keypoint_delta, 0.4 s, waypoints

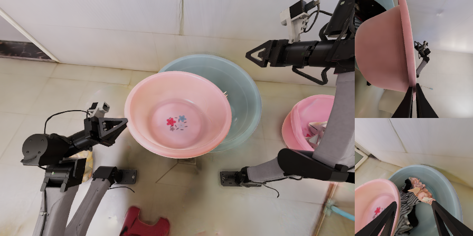R 261 307 348, -51 56 65, 86 35 38, 69. L -169 361 128, 91 -7 41, -11 -99 8, 7. Camera 728, -1 93 37, 100 1 0

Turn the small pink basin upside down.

R493497512493492492478489501 L502488492497491501496477507
